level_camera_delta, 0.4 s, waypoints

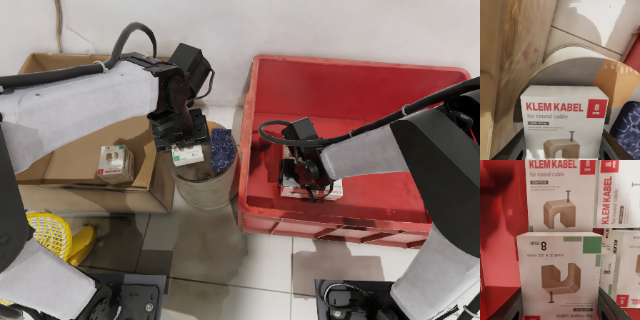R 152 646 251, 2 96 27, 100 1 -9, 65. L -123 518 287, -4 99 16, 97 0 24, 65. Camera 730, 0 90 43, 100 0 0

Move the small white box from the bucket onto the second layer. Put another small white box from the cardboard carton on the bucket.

R500500500500500500488 L501501499499500500488
